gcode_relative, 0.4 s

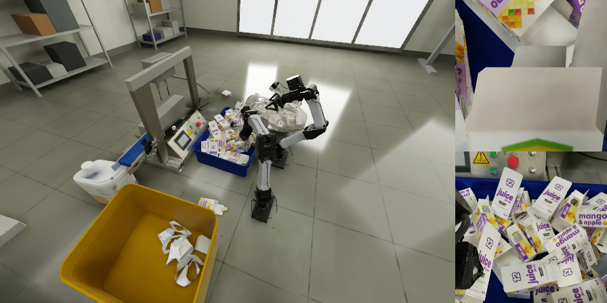R 143 -224 440, 85 -2 -53, 2 -100 7, 95. L 249 -115 213, 19 -28 -94, -7 -96 27, 44. Camera -44 810 1017, 30 -65 -70, -91 -42 0

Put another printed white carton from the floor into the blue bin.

T2 G91 G1 X-0.2 Y-0.3 Z-0.6 A0.0 B-0.1 C0.1 S41.6
